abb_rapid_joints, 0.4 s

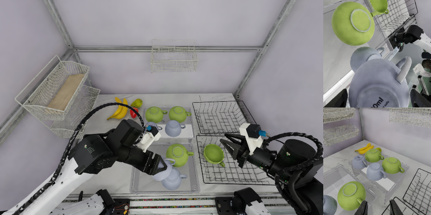R joints 14 29 56 -44 -26 -8, 176 -180 343, 73 63 -27, 66 -75 1, 29. L joints -46 62 76 -70 28 -27, 111 71 279, 0 -68 -74, -48 -64 59, 77. Camera -55 59 796, 64 -1 -76, -1 -100 1
T_ROB_R: MoveAbsJ [13.9,29.3,55.8,-43.7,-26.1,-7.7], vmax, fine, tool0;
T_ROB_R: g_MoveTo 29.3;
T_ROB_L: MoveAbsJ [-45.8,62.1,76.3,-70.4,28.2,-26.6], vmax, fine, tool0;
T_ROB_L: g_MoveTo 76.9;

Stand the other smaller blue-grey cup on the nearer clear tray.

T_ROB_R: MoveAbsJ [-3.0,42.1,59.2,-65.1,-38.3,-28.5], vmax, fine, tool0;
T_ROB_R: g_MoveTo 29.9;
T_ROB_L: MoveAbsJ [-54.9,59.8,76.2,-77.0,10.8,-22.5], vmax, fine, tool0;
T_ROB_L: g_MoveTo 36.6;
